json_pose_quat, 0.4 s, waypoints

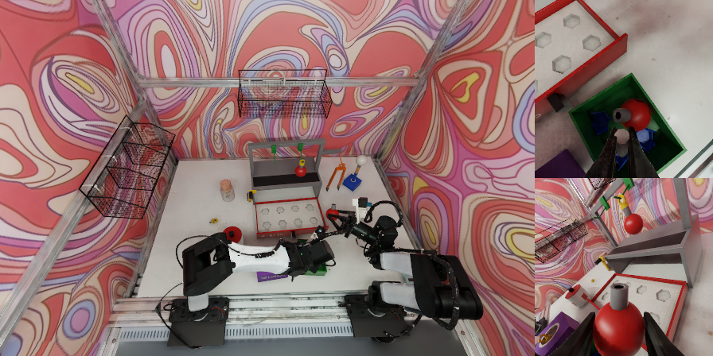R 287 -190 153, 66 75 -9, 61 -60 -51, 50. L 170 -98 82, 49 -38 -78, -61 -80 0, 13. Camera -140 69 891, 64 -1 -77, -2 -100 -1
{"right": {"position": [0.287, -0.190, 0.153], "rotation": [0.432, -0.728, -0.113, -0.520], "gripper": 0.050}, "left": {"position": [0.170, -0.098, 0.082], "rotation": [0.108, 0.895, -0.301, 0.312], "gripper": 0.013}}

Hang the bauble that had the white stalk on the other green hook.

{"right": {"gripper": 0.048}, "left": {"position": [0.167, -0.093, 0.071], "rotation": [0.101, 0.895, -0.296, 0.317], "gripper": 0.011}}
